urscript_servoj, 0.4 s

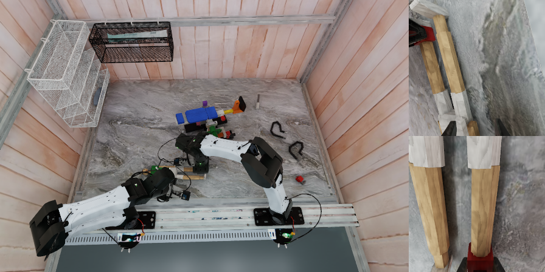R joints 56 117 85 -58 1 -32, 211 10 28, 0 -1 -100, 100 -3 0, 22. L joints -58 50 21 -27 -7 57, 138 124 45, 39 -39 -83, -81 28 -51, 34. Camera -148 -5 966, 49 0 -87, -2 -100 -1
servoj([0.9765, 2.0350, 1.4870, -1.0193, 0.0109, -0.5581]) # right
rq_move(194) # right
servoj([-1.0074, 0.8724, 0.3623, -0.4737, -0.1287, 1.0019]) # left
rq_move(160) # left

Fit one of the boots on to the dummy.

servoj([0.9781, 2.0387, 1.4929, -1.0284, 0.0156, -0.5564]) # right
rq_move(151) # right
